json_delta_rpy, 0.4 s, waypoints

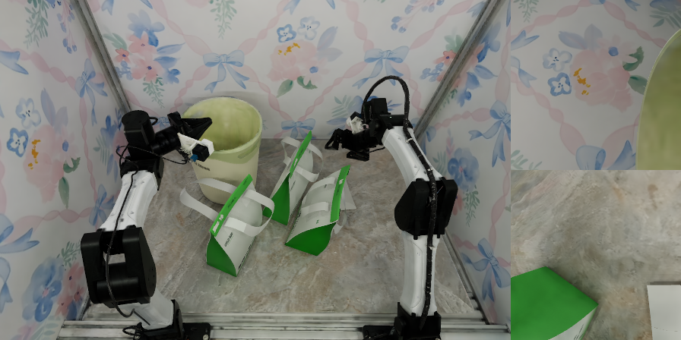R 545 -196 177, 38 43 -82, 0 -89 -46, 91. L 451 222 381, 62 -78 0, -8 -6 -100, 0. Camera -143 84 899, 64 1 -77, 1 -100 0

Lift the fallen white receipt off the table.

{"right": {"position": {"x": -16.2, "y": -20.3, "z": -99.6}, "rotation": {"roll": -22.5, "pitch": 11.1, "yaw": 5.7}}, "left": {"position": {"x": 0.0, "y": 0.0, "z": 0.2}}}
